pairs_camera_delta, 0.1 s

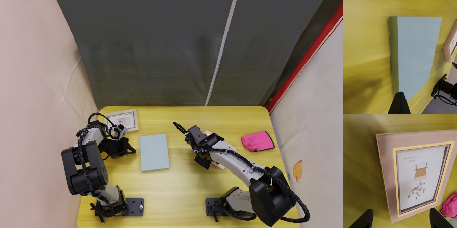R 171 182 940, 25 25 93, 57 -82 7, 70. L -173 171 963, 70 29 65, 70 -44 -56, 0. Camera 966, 0 -51 -86

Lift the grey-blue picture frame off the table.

R: position x=-2 y=-3 z=-7 rotation rx=+0.1 ry=-1.1 rz=+1.6 grip=-1 | L: position x=+0 y=+0 z=+0 rotation rx=+0.0 ry=+0.0 rz=+0.1
